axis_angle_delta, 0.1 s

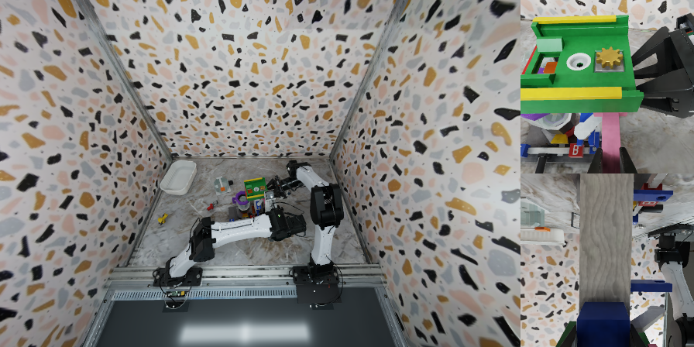R 336 -90 176, -18 90 -39, -98 -20 -1, 36. L 244 -90 204, 86 18 -48, 20 -98 0, 14. Camera -138 -48 898, 64 -2 -77, -1 -100 1

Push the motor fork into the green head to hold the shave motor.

right position: 0.0 0.0 -0.5; rotation: 0.21 0.97 -0.09 0.3; gripper: 0.0
left position: 0.1 0.2 0.3; rotation: -0.55 0.78 -0.31 2.0; gripper: 0.0
